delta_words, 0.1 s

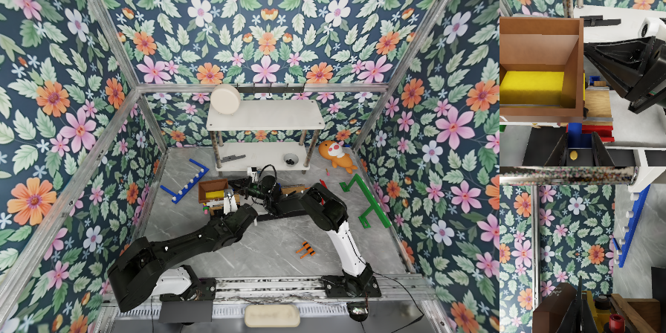R -80 764 521, -94 -1 35, -1 100 0, 5. L -79 764 405, -15 53 84, 99 1 17, 23. Camera 908, 0 78 63, 100 0 0

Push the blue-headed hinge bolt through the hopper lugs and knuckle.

R right 0 tipaway 0 close 5 L right 1 up 4 away 13 tipaway 1 tipright 1 close 15
